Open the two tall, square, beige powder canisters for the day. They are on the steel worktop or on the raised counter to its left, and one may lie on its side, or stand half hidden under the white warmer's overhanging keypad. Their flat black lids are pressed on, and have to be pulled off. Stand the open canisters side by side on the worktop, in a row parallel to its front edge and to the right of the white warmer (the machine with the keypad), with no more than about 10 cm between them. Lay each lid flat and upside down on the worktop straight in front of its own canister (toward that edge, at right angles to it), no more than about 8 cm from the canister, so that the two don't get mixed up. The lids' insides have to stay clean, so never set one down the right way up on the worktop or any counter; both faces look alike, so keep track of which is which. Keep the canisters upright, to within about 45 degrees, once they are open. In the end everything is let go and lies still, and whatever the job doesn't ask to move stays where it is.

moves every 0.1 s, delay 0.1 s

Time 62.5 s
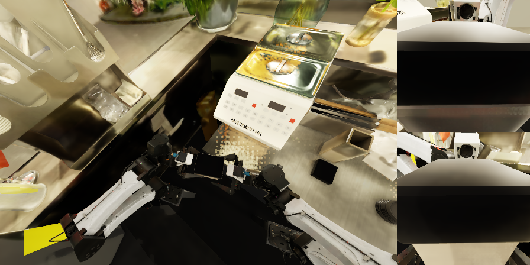C562 R495629273404505526525493596094 L487630275595521478476506403074

R500496501503500501460
R500496501503500501460
R500496501502500501460
R499497500502500501460
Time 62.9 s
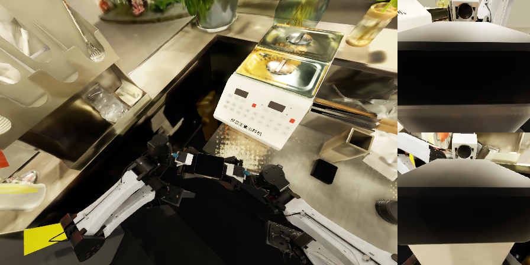C562 R495629273404505527526492596070 L487630275595521478476506403074

R500497500502500501460
R499497500502500501460
R500497500 L500500501500500500522
R500497500 L500500501500500500522
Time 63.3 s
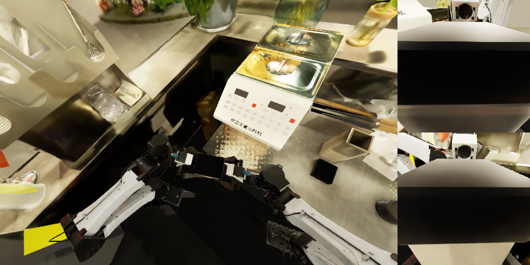C562 R495629273404504527526492596070 L487630275595521478476506403074

R500497500 L500500501500500500520
R500488499504500502490 L499506500496500503500
R500479498508499505490 L499509500495499504500
R500477498509499505490 L499509499495499504500
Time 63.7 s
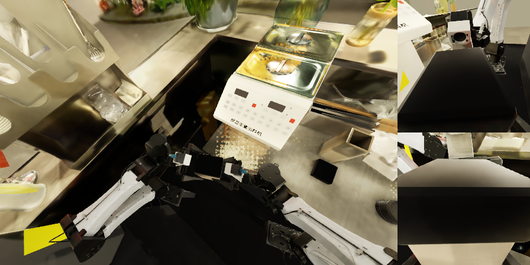C562 R495634274404510527527497596070 L488627275596518477475512404094

R500477498508499505490 L499508499495499504500
R500478498508499505490 L499507500496499504500
R500482499506499504490 L499506501497499503500
R499489499504499503490 L500504502
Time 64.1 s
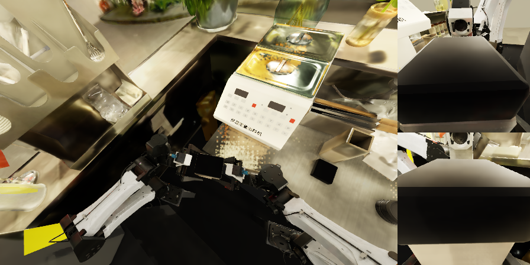C562 R495631273404506527527493596070 L487628274595519477475508404094

R499496500 L501502502
hold
hold
R500501502 L500499502
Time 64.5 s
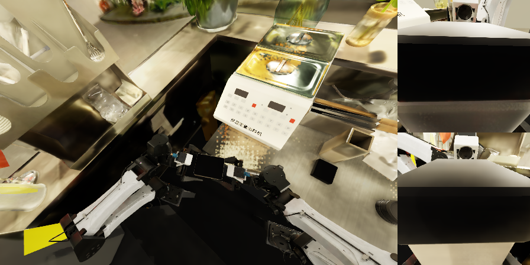C562 R495628273404503526526490596070 L487629274595520476475506403094

R500502502
R500501502
R500501502
R500501502
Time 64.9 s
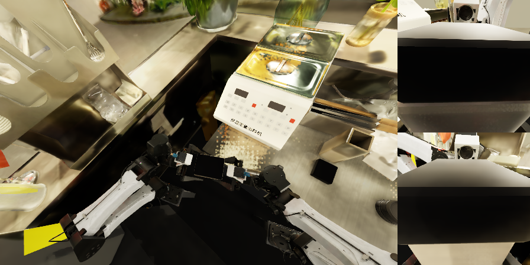C562 R495628273404503526526490596070 L487629274595520477475506403094

R500501502
R500501502
R500502501
R500503501
R500503501
R500503501
R500503501 L501499500501500501500
